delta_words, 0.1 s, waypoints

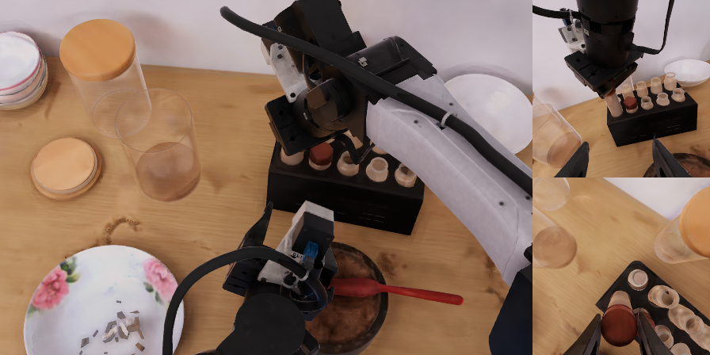R 36 638 427, -22 88 41, 88 0 48, 31. L 29 605 277, 24 18 95, 93 25 -28, 54. Camera 799, 0 88 48, 100 0 0

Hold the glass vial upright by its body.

R left 1 up 69 away 4 tipaway 1 cw 1 close 14 L up 1 tipnear 1 close 1
